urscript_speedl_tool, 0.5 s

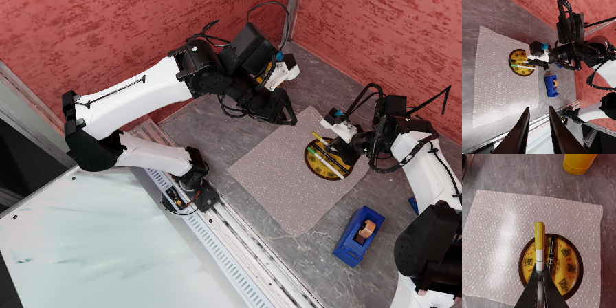R 280 641 374, -47 81 35, 64 3 77, 7. L 120 461 344, 74 67 -6, 50 -60 -62, 29. Camera 738, -1 87 49, 100 2 0

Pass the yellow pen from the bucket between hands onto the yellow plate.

speedl(in_tool([-0.020, 0.049, 0.016, -0.12, -0.19, 0.09]), a=5) # right
rq_move(255) # right
speedl(in_tool([-0.001, 0.000, 0.000, 0.00, 0.00, 0.00]), a=5) # left
rq_move(174) # left
